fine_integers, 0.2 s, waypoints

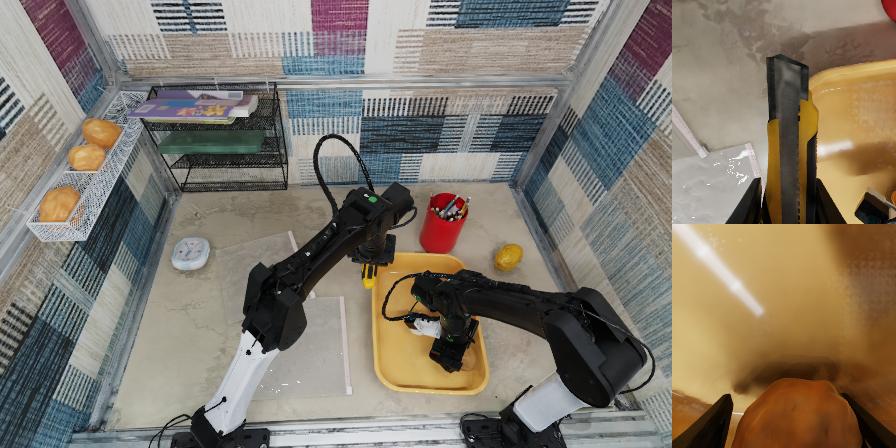R 173 -219 27, -13 -22 -97, 83 -56 2, 80. L 358 -30 152, 21 -7 -97, -21 -98 3, 34. Camera -133 73 885, 64 -3 -77, -4 -100 0
17348,-21930,2731,26386,13932,-3261,8005,35757,-3007,15203,30551,-3241,3446,3428

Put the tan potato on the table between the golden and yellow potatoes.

16879,-22187,1839,26354,13940,-3557,3888,35737,-2985,15209,30560,-3244,3434,0
